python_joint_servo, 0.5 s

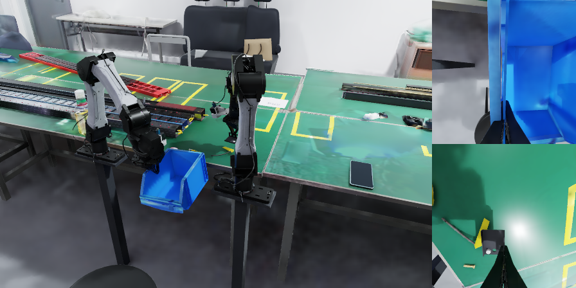R joints 26 89 59 -48 -2 -55, 272 -171 70, 16 12 -98, 97 -18 14, 2. L joints -110 103 64 -52 -20 -115, -49 9 31, 33 -9 -94, 5 -99 11, 3. Camera -840 -568 689, 80 34 -50, 39 -92 0
right.servo_j([0.449, 1.556, 1.023, -0.841, -0.034, -0.952])
right.gripper.move(0.002)
left.servo_j([-1.926, 1.801, 1.109, -0.914, -0.349, -2.005])
left.gripper.move(0.003)

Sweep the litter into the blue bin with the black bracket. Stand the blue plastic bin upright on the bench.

right.servo_j([0.647, 1.513, 0.999, -0.757, 0.046, -0.823])
right.gripper.move(0.000)
left.servo_j([-1.917, 1.937, 0.984, -0.649, -0.366, -2.008])
left.gripper.move(0.000)
